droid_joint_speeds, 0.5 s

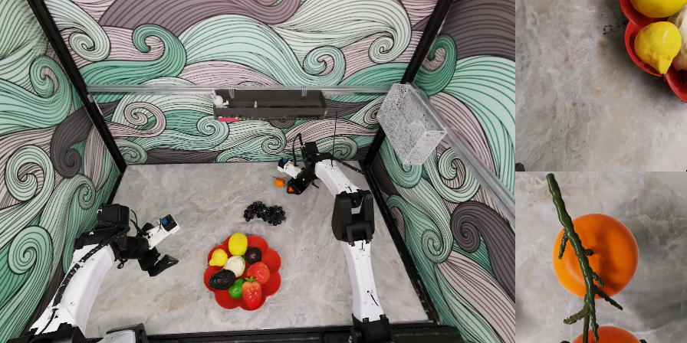R joints 8 145 130 -56 -17 -38, 550 -174 58, 26 34 -90, 76 -65 -2, 38. L joints 9 67 48 -53 34 59, 247 248 152, 35 -50 -79, -83 -55 -1, 94. Camera -124 9 886, 68 -4 -73, -4 -100 2

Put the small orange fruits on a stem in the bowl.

[0.03, -0.11, -0.07, -0.03, 0.01, 0.04, 1.00, 0.00, 0.00, 0.00, 0.00, 0.00, 0.00, 0.00]
